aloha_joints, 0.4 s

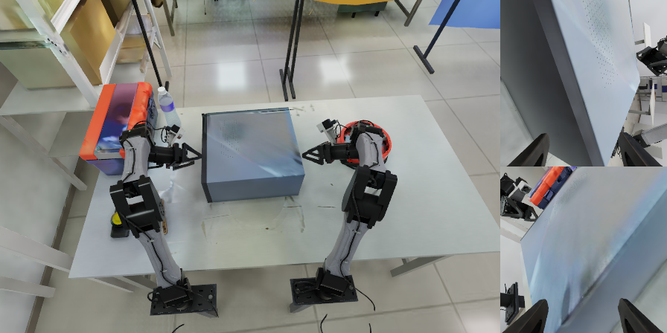R joints -21 122 105 -76 -64 -52, 432 -227 183, 30 86 -42, 60 -51 -61, 68. L joints 13 124 112 -80 59 23, 435 186 183, 17 -84 -52, -23 -55 80, 67. Camera -106 10 956, 54 -2 -84, -6 -100 -1
[0.231, 2.164, 1.951, -1.392, 1.032, 0.401, 0.73, -0.361, 2.121, 1.826, -1.332, -1.120, -0.907, 0.74]

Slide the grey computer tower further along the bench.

[0.231, 2.165, 1.952, -1.394, 1.031, 0.401, 0.72, -0.365, 2.135, 1.839, -1.333, -1.110, -0.907, 0.72]
